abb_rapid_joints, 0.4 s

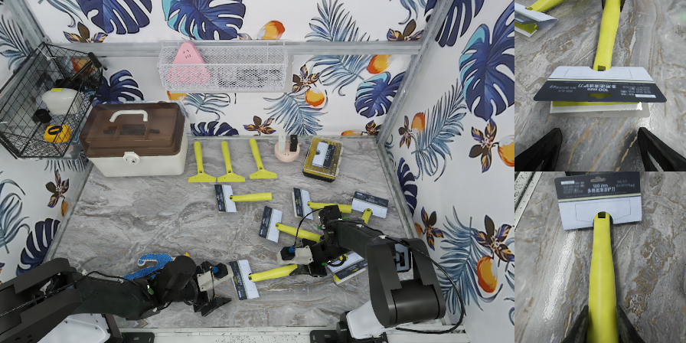R joints 7 86 37 -42 -41 -94, 191 -169 31, -10 66 -75, 99 16 1, 27. L joints -55 81 13 29 13 10, 147 30 14, 25 -74 -62, -95 -32 1, 78. Camera -128 -61 883, 62 -1 -78, -1 -100 0
T_ROB_R: MoveAbsJ [6.6,86.3,37.4,-42.2,-41.5,-93.7], vmax, fine, tool0;
T_ROB_R: g_MoveTo 26.9;
T_ROB_L: MoveAbsJ [-54.7,81.4,12.7,29.1,13.1,10.0], vmax, fine, tool0;
T_ROB_L: g_MoveTo 77.8;

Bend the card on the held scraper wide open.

T_ROB_R: MoveAbsJ [7.2,86.7,37.9,-42.2,-40.3,-93.3], vmax, fine, tool0;
T_ROB_R: g_MoveTo 0.0;
T_ROB_L: MoveAbsJ [-56.3,85.0,20.9,27.0,13.8,10.0], vmax, fine, tool0;
T_ROB_L: g_MoveTo 78.5;
